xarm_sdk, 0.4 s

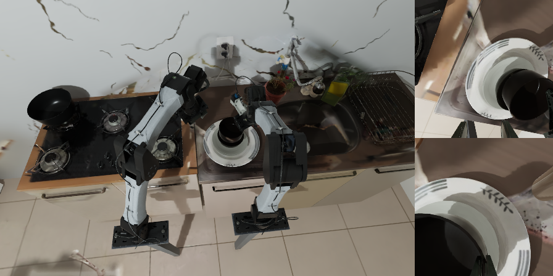R 402 -213 113, 45 20 -87, 43 -90 2, 4. L 369 -28 211, 19 -18 -96, 44 -86 25, 32. Camera -150 -34 902, 53 -3 -85, -10 -99 -3
right.set_servo_cartesian([402.4, -213.0, 113.1, 179.0, -29.3, 26.1])
right.set_gripper_position(39)
left.set_servo_cartesian([369.1, -28.1, 210.7, 165.4, -4.9, 28.2])
left.set_gripper_position(296)

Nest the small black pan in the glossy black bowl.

right.set_servo_cartesian([395.7, -212.3, 97.8, 180.4, -27.2, 25.5])
right.set_gripper_position(0)
left.set_servo_cartesian([369.1, -28.1, 210.8, 165.3, -4.9, 28.2])
left.set_gripper_position(292)
